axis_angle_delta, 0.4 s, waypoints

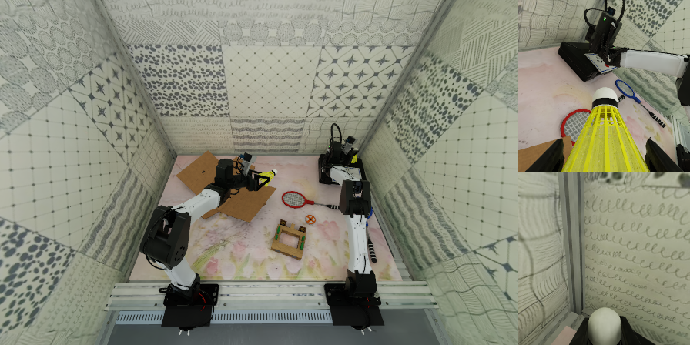R 645 -474 148, 43 -90 -3, -90 -43 8, 24. L 400 26 226, 34 -92 -19, -77 -39 51, 64. Camera -94 53 859, 63 0 -77, 0 -100 0

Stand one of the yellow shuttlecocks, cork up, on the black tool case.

right position: -0.2 -0.8 -1.5; rotation: 0.03 -0.97 -0.24 4.1; gripper: 1.8
left position: 0.0 0.0 0.0; rotation: 0.43 0.73 -0.53 0.1; gripper: 5.8
